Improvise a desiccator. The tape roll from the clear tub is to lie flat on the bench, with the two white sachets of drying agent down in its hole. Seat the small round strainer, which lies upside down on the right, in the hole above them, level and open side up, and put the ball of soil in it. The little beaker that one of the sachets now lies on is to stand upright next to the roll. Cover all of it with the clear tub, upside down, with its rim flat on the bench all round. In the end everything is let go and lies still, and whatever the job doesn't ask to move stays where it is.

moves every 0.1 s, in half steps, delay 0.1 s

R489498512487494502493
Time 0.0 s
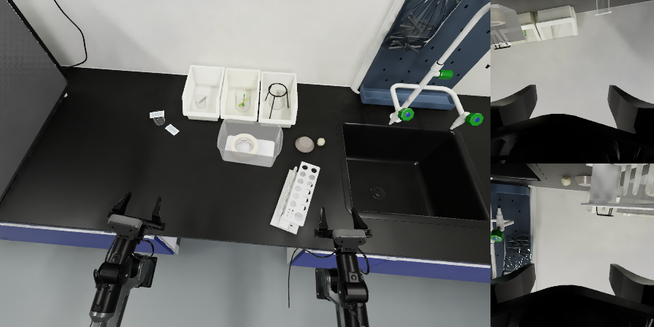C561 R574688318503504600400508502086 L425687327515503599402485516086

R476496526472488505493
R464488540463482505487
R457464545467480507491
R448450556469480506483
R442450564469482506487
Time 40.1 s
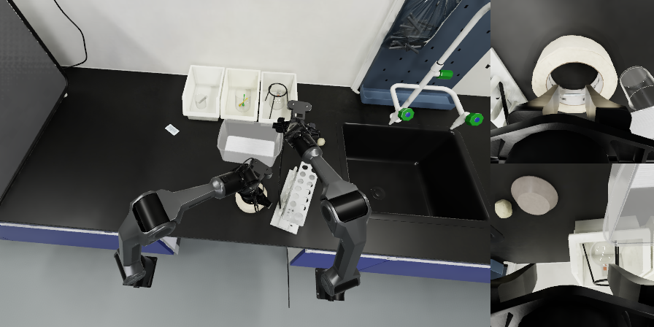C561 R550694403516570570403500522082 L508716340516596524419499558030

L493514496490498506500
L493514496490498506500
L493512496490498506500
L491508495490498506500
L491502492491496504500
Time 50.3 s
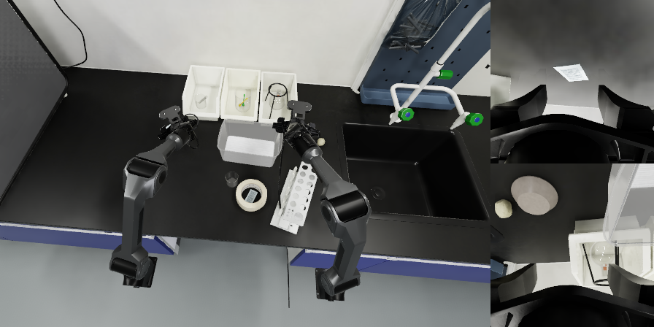C561 R550694403516570570402500522082 L424723421455561565417499444062

L496518507496496495500
L498520503496496495500
L498518503
L498516503
L497516505497498496500
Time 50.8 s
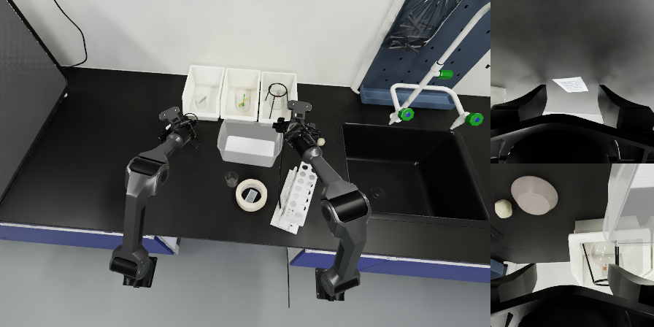C561 R550694403516570570402500522082 L423728422454563562419499442062

L498512503
L499512502
L499510497
L499510497
L500510496
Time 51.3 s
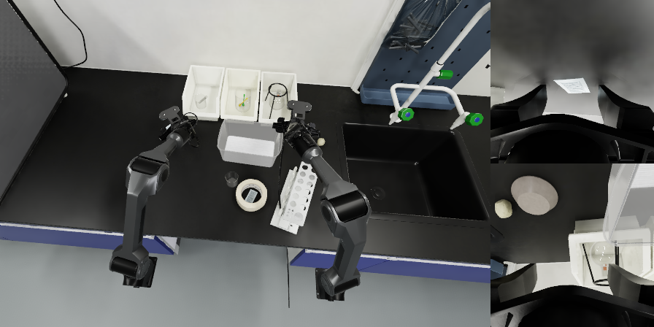C561 R550694403516570570402500522082 L423728423454563563419500441062

L500510496497500498495
L499510497497500498495
L499510497496500500492
L499508497496500500492
L499508497498500499492
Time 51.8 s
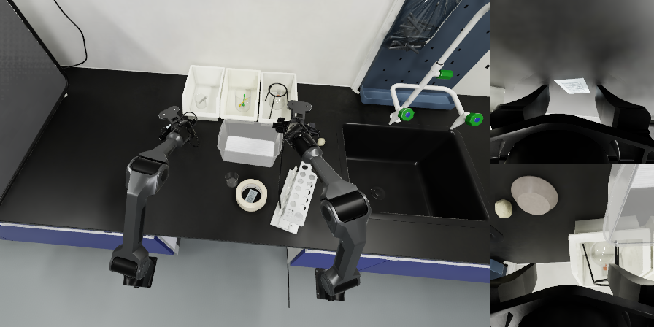C561 R550694403516570570402500522082 L423728423455564562419501441054

L497508496497500501492
L497508496497500501492
L497508496497500501492
L499506497498500499492
L499506497500500500492
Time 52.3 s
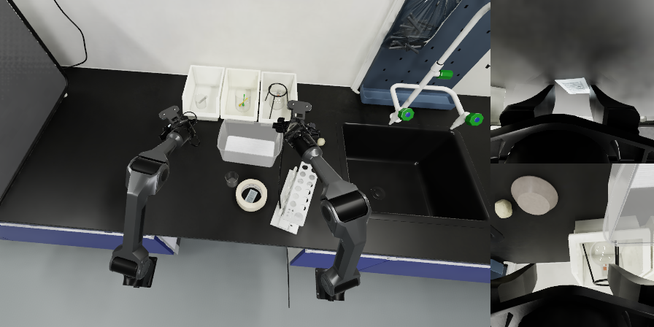C561 R550694403516570570402500522082 L423728424455564562419501441040

L499506497500500500492
L499506497500500500492
L500506496498500499492
L500506496498500499495
L499504497497500501495
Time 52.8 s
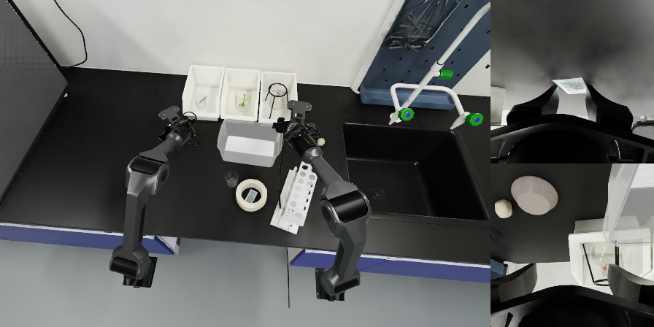C561 R550694403516570570402500522082 L423728424455564562419500441032

L499504497499500502506
L499504497
L499504497
L499504497
L499504497
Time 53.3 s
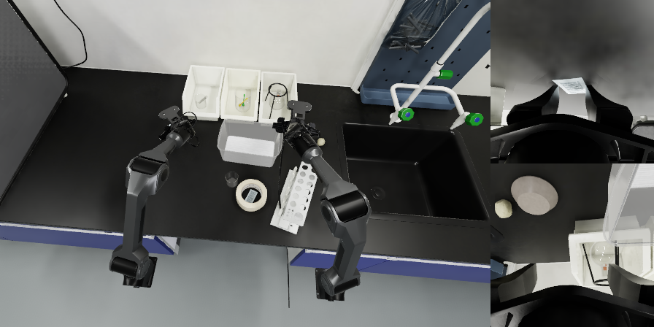C561 R550694403516570570402500522082 L423728424455564562419500441032

L499504497
hold
L499504497
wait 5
L500478488
L498454478
L508438461493506501500
L517422452488512500500
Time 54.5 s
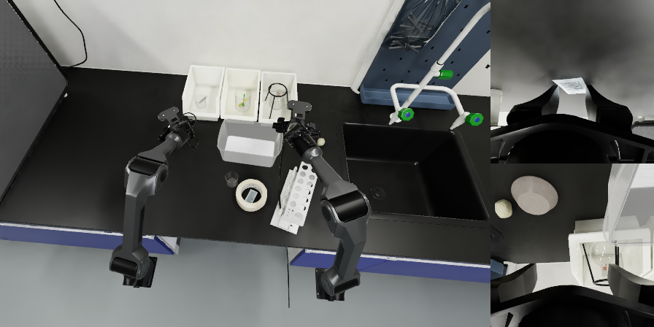C561 R550694403516570570402500522082 L422728420455566560419498441032

L534420448485522498500
L550414448486532497500
L546424471495528497500
L549432470496530495500
L553436463493532496500
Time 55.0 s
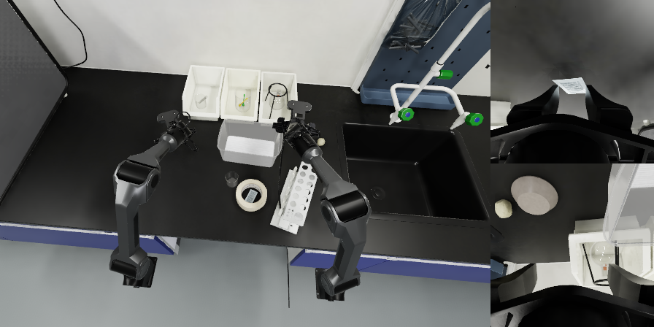C561 R550694403516570570402500522082 L425722406461576552413488453032

L546442475497528496500
L551438471498530495500
L554438464498534492500
L546444475500528491500
L552444472500532491500
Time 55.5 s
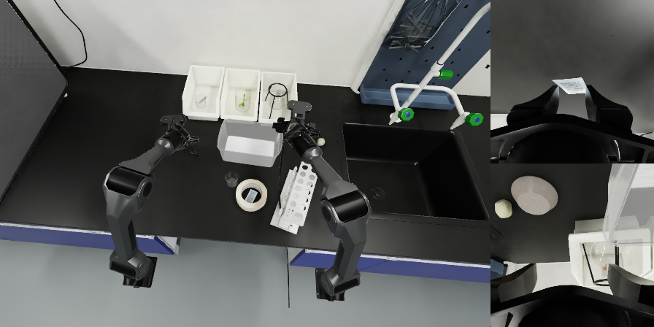C561 R550694403516570570402500522082 L431718395471583548406483471032

L556444465499536490500
L550450475501532489500
L554448473502534488500
L558448466502538488500
L551454478504530489500
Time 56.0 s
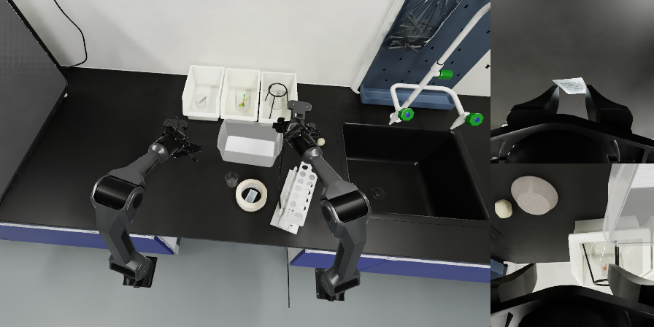C561 R550694403516570570402500522082 L437714384483588544401485492032

L556452474505534487500
L561452465506538485500
L552456476508530486500
L558456475509534484500
L561454468507536483500
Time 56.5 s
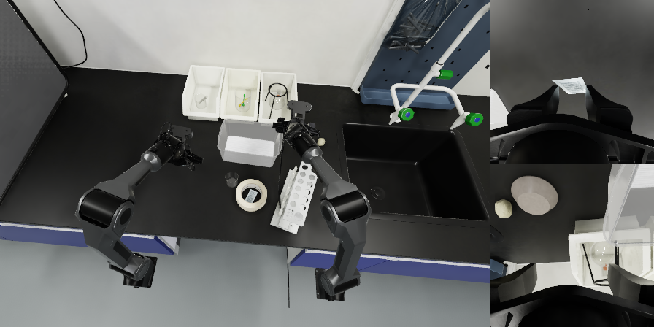C561 R550694403516570570402500522082 L443709373496591541402489514032

L572454458508544482500
L583454455509546480500
L569460475510532483500
L578468484509526484500
L588474485509522484500
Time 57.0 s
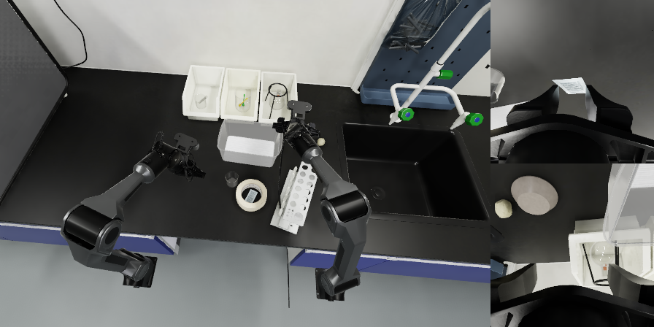C561 R550694403516570570402500522082 L451706360511592537408495540032

L603478480507524483500
L583478491509516484500
L585480495508510486500
L593484497507508488500
L608488492504508489500
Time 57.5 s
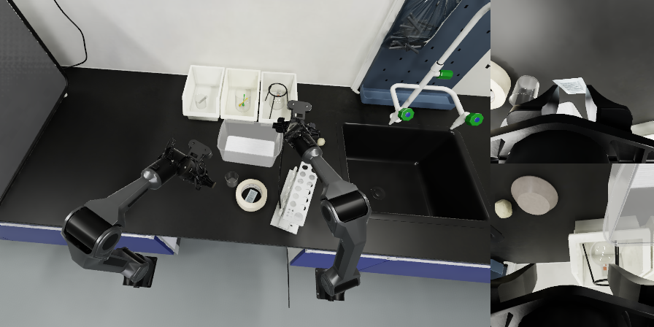C561 R550694403516570570402500522082 L463706353517593534414497551032

L589486504507504488500
L591488505507502488500
L599488503507502488500
L613490499507504488500
L592488503507502488500
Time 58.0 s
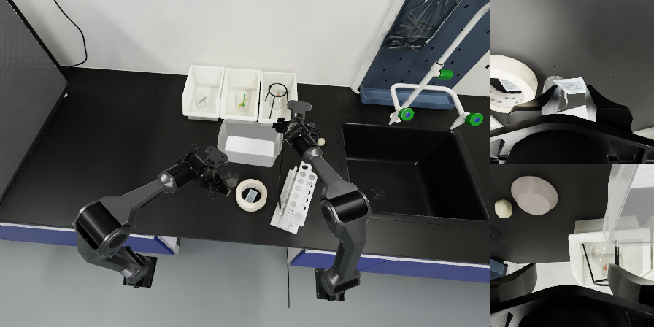C561 R550694403516570570402500522082 L476708348517593531416497555032

L593488502507502488500
L602488498508500486500
L617490492508502486500
L595486498506500485500
L593486497506500485500
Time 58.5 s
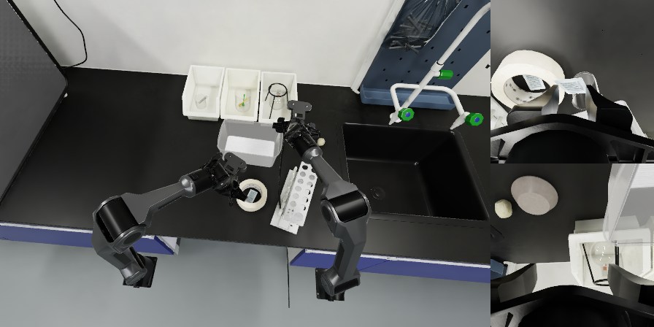C561 R550694403516570570402500522082 L491711344517594531418496557032

L601486492507498483500
L612486489509498484500
L596484492507500483500
L568478501507500483500
L546474508507500483500
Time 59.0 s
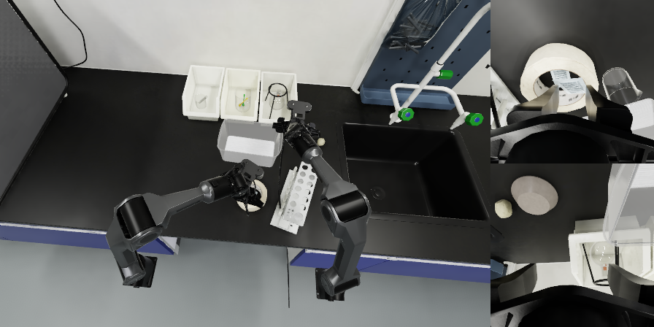C561 R550694403516570570402500522082 L502713340517593532418496556032

L539470513507500483500
L538470514507500483500
L540492518500500488500
L544508520495500493500
L539512517494500494500
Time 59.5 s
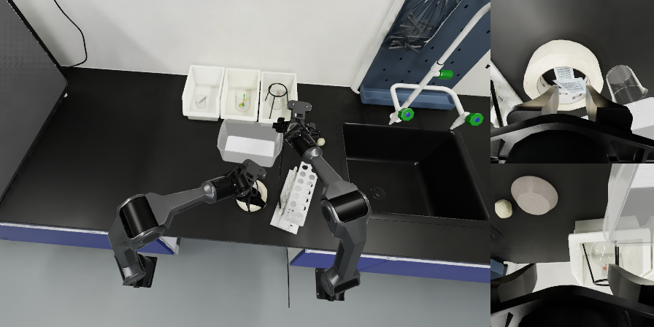C561 R550694403516570570402500522082 L504714341517593532417496556032

L529516514493500496500
L526512515493500496500
L526506515494500494500
L525502512494500494500
L525498512497500494500
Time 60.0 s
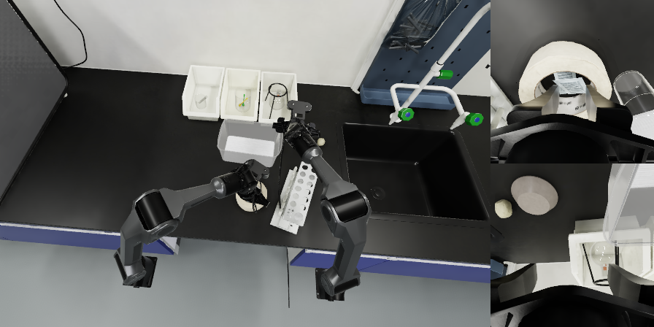C561 R550694403516570570402500522082 L506720343513596526417496556032

L527496513497500494500
L525500512497500494500
L525500512497500494500
L524494511498500492500
L522488510499500493500
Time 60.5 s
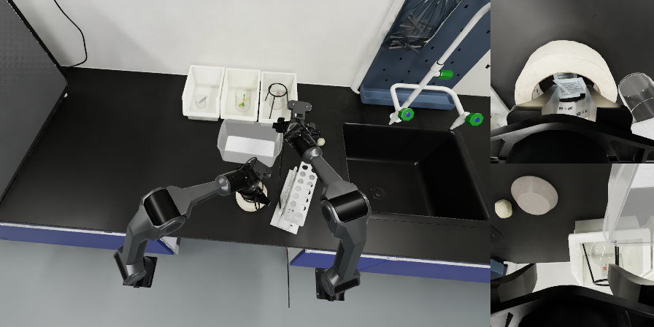C561 R550694403516570570402500522082 L507724344511597523418496557032

L521486507500500491500
L519486506500500491500
L519486506500500491500
L519486506500498491500
L517486503502498492500
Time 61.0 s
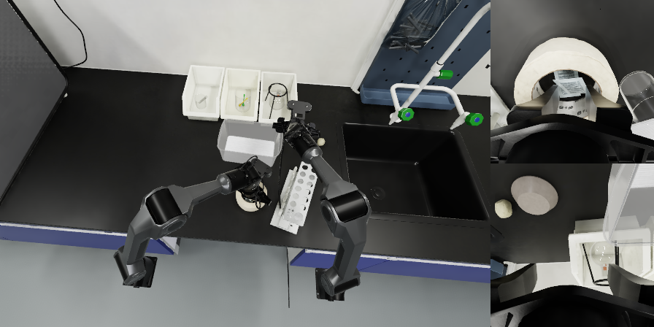C561 R550694403516570570402500522082 L508724345512597522418497557032

L512488502501500494500
L508490502
L508490502
L505494503
L503494502
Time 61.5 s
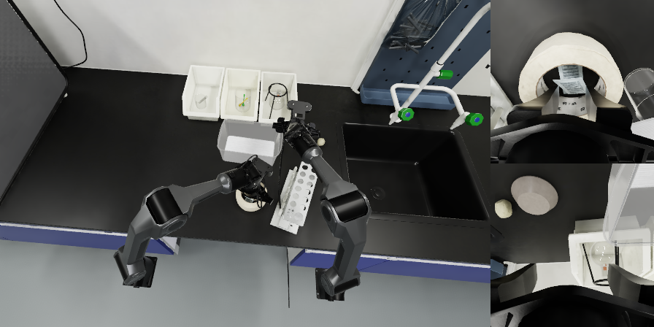C561 R550694403516570570402500522082 L510723345514597522417499556032

L502496501
hold
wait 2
L500498500501500498514
L500498500501500498507
hold
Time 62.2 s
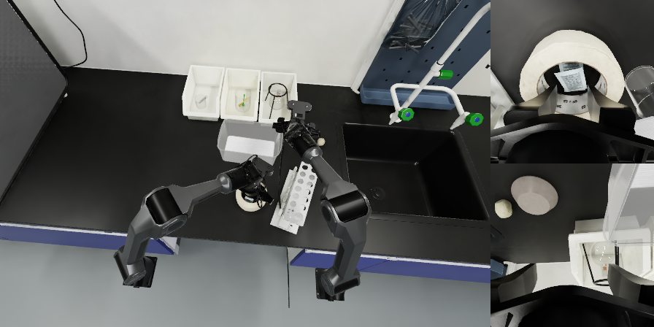C561 R550694403516570570402500522082 L510722346515596522418499557039

L497502498
L497504498
L497504498
L497502498
hold
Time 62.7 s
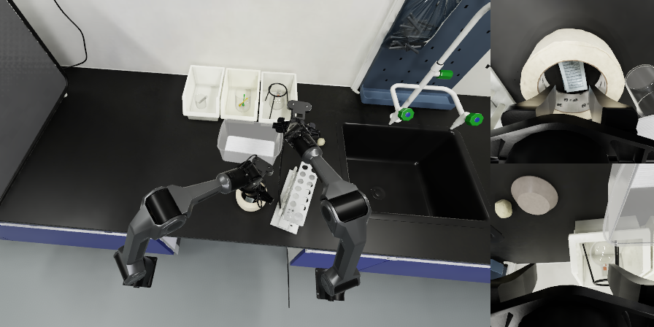C561 R550694403516570570402500522082 L510722346515596523418500557039

hold
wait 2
R516514500488508505500 L500482500505500498500
R531530501479514509500 L502462501510500494500
R541538500474518510500 L500436500509498491500
R547544501472520509500 L500420500507498492500
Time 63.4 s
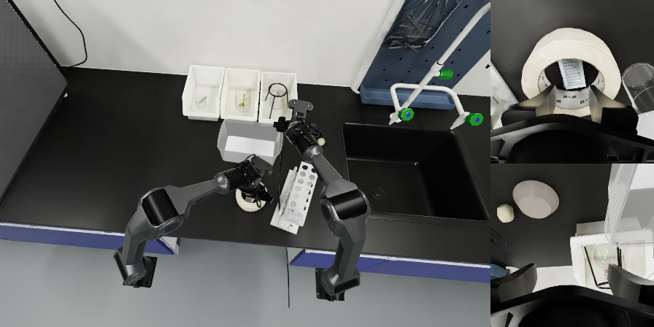C561 R551696403516573566403499526082 L510719346517595524417500556039

R541540500475518509500 L499420497505498496500
R541540500475518509500 L498418487492496489507
R542540498474518510500 L499416477484492480507
R536534497477514508500 L499436477484494480500
R540536495476516510500 L500440475481492476506
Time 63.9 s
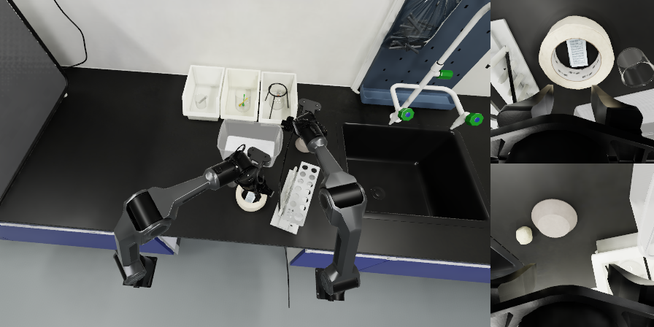C561 R559703403519584551407499538082 L509703344524594523416509553045

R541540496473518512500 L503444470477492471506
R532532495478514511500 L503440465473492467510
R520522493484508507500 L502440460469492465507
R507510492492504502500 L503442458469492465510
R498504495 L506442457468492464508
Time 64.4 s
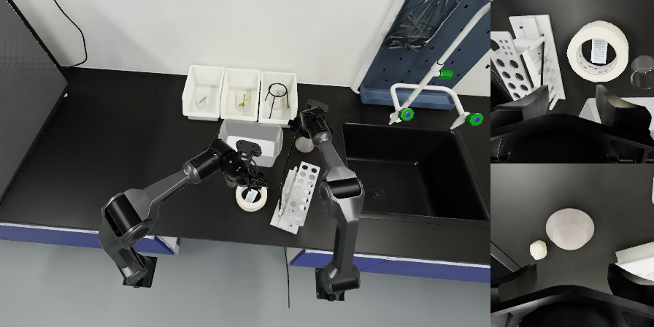C561 R566708403519590539411499545082 L508689339543589513417534544058

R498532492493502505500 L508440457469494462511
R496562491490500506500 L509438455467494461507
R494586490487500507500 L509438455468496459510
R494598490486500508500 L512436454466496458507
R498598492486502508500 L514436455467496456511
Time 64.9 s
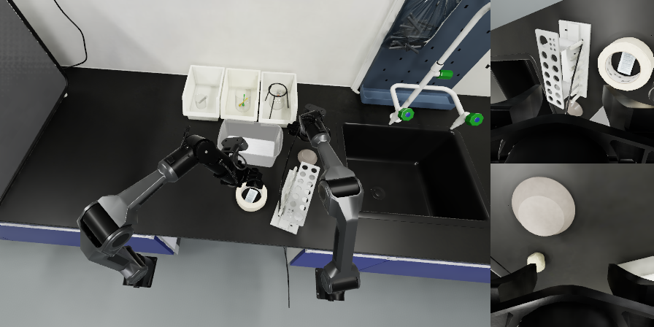C561 R565716402518592536411500545082 L507676331563578502426560531074

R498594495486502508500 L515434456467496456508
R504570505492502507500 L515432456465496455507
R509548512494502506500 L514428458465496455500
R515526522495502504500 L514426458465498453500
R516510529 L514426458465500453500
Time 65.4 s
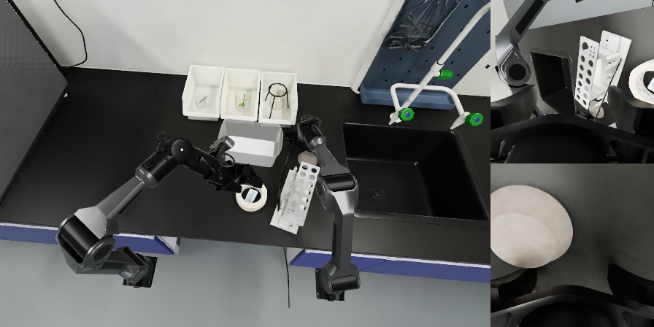C561 R565730403515594530411500545082 L506663324581558495443581516085

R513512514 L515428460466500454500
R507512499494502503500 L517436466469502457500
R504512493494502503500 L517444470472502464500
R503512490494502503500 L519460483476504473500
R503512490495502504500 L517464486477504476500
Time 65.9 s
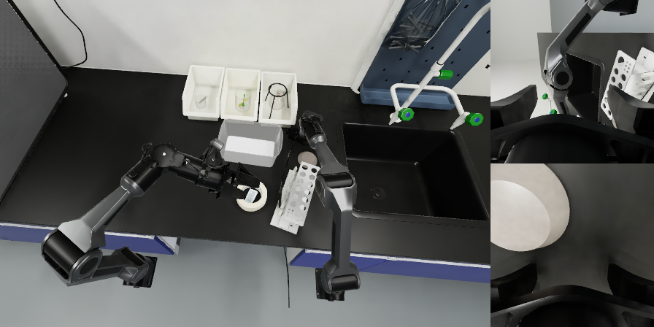C561 R567730407515594531411499545082 L506651317593536491464593504085

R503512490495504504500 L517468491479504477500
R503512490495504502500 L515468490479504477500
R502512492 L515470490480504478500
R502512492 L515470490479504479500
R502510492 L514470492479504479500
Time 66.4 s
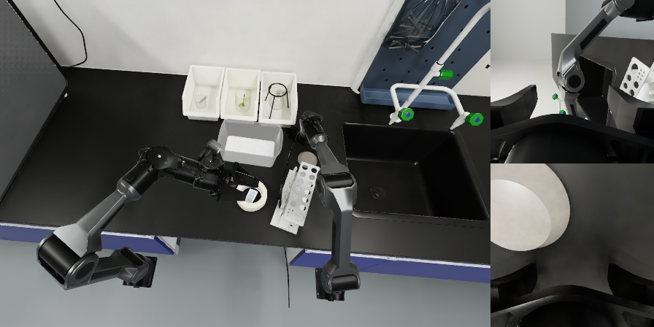C561 R567730407514594531410499545082 L506647315595529490471596500085

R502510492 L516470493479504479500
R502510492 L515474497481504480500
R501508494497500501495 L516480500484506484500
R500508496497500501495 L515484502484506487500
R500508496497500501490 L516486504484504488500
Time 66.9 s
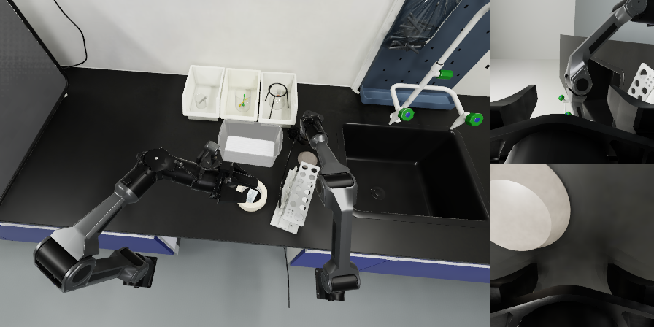C561 R567730407514594531411499546079 L505645313597524489476597497085

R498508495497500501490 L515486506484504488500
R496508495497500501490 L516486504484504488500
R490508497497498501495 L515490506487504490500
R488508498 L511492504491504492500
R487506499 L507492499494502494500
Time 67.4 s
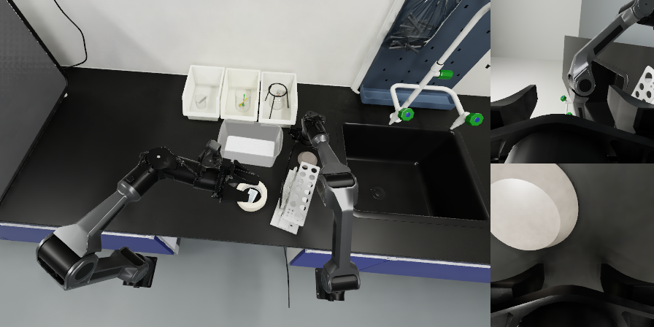C561 R569730406515594530412499547066 L507644314597520488479597493085

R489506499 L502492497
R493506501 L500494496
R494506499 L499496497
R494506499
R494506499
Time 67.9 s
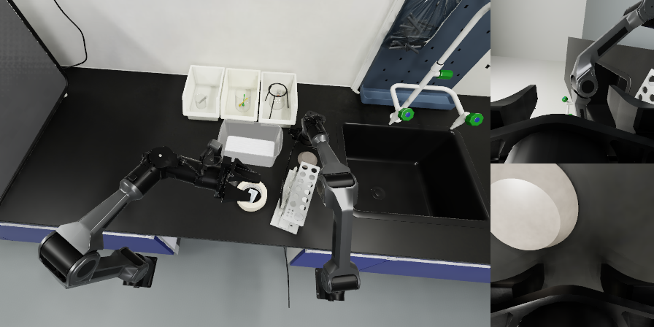C561 R569730406515594529411500546066 L508643314598518487481598491085

R496506500
R496504500
R496504500
R496504500
R496504500
R496504500
R496504500
R496504500
R496504500
R496504500
R509498484496486503520
R525492468491472504520
R522494448485462503511
R525496438483464502500
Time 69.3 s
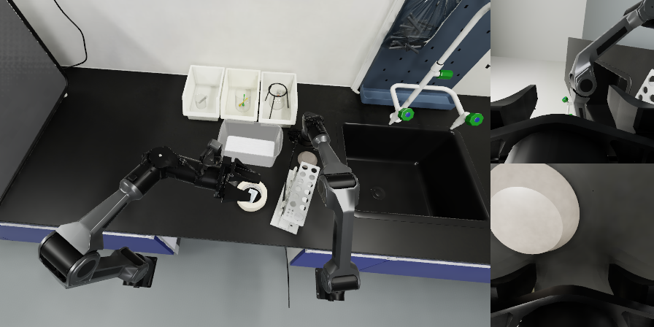C561 R567730404510595528407499536084 L508643314598518487481598491085

R515500440487474502500
R506502448493482501500
R505500466497492501500
R502500471
R502502471
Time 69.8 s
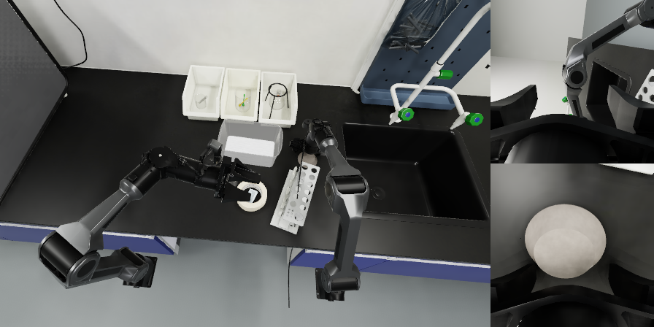C561 R568730395505597523402500520085 L508643314598518487481598491085

R501504469
R502504476
R503504479
R502506476
R501508473
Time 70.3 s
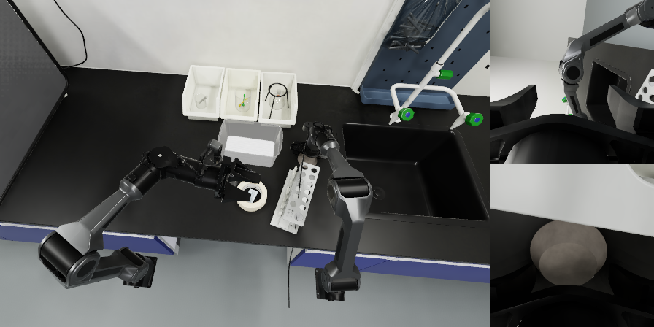C561 R568730391504597524402500520085 L507643314598518487481598491085

R501508473
R500508475
R502508480
R503508483
R503508486
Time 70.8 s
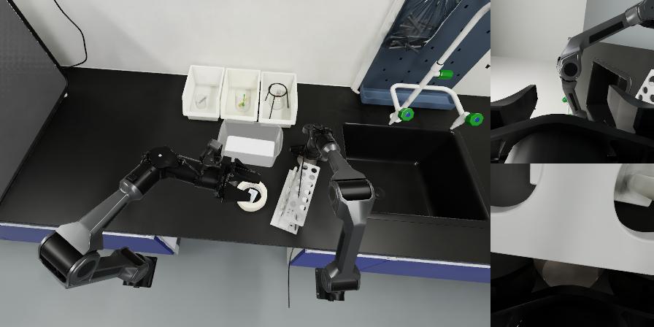C561 R568730389504597524402499520085 L507643314598518487481598491085

R502508488
R502508488496504500495
R502508488496504500495
R502508488497502501490
R501508489496502503490
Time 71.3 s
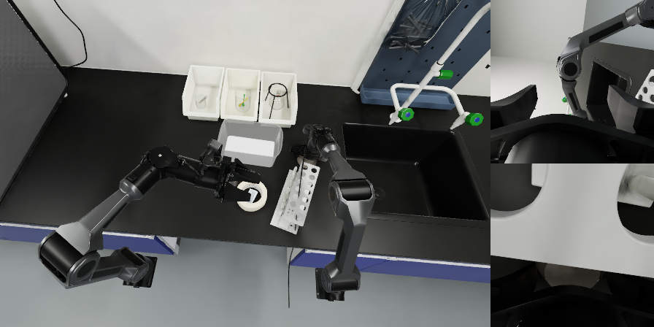C561 R568730389505597524402500520081 L507643314598518487481598491085

R500506491496502503495
R501506494497502501495
R500506496497502501495
R500506496497502501505
R500506496
R500506496
R500506496
R500506496
R500506496
R500506496
R500506496
R500506496
R500506496
R500506496
R500506496
R500490496
R501474498
R502434497504502500500
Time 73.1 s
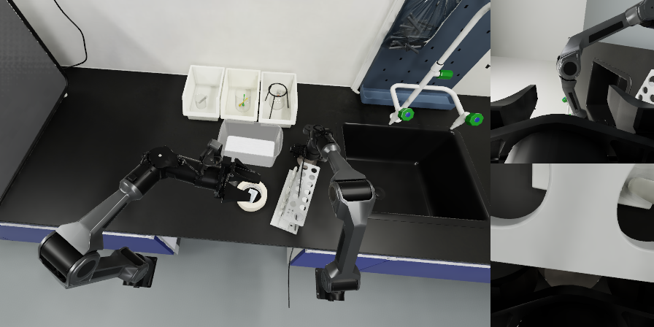C561 R568730388505597524402500521080 L507643314598518487481598491085

R502392501513500498500
R503348511524498495500
R503314523536496493500
R506346531533496493500
R504344525538496494500
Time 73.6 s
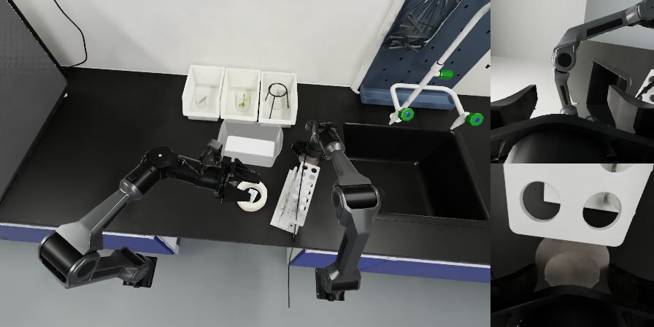C561 R567716384505597523403500523080 L507643314598518487481598491085

R504336518541496493500
R489324499552494497500
R492356502548494497500
R484364488550492501500
R477388480553490504500
